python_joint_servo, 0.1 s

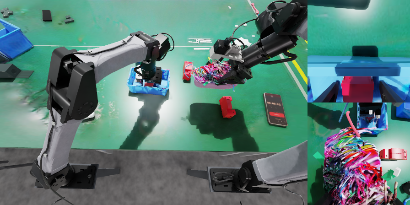R joints -2 101 91 -78 -33 -87, 335 -226 171, 4 55 -83, 100 -7 0, 67. L joints -37 138 118 -65 -4 -32, 398 23 20, 12 0 -99, -9 -100 -2, 66. Camera 33 -9 561, 43 1 -90, 2 -100 -1
right.servo_j([-0.032, 1.771, 1.591, -1.358, -0.569, -1.526])
right.gripper.move(0.067)
left.servo_j([-0.654, 2.405, 2.068, -1.129, -0.064, -0.566])
left.gripper.move(0.066)

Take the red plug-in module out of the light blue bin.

right.gripper.move(0.057)
left.servo_j([-0.655, 2.401, 2.060, -1.126, -0.064, -0.567])
left.gripper.move(0.058)
